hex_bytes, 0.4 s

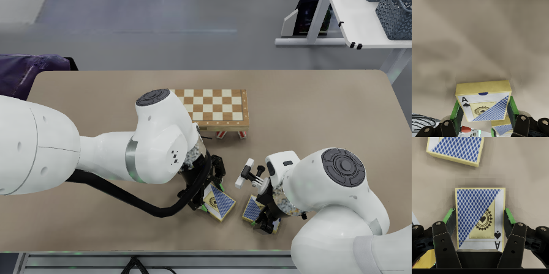R 139 763 264, -23 97 11, 43 0 90, 65. L 17 764 298, 33 91 -26, 63 -1 78, 65. Camera 778, 0 84 54, 100 0 0

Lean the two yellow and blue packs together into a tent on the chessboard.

8057FA7FF800800800B9A7838006CD7DF82C8D1B88
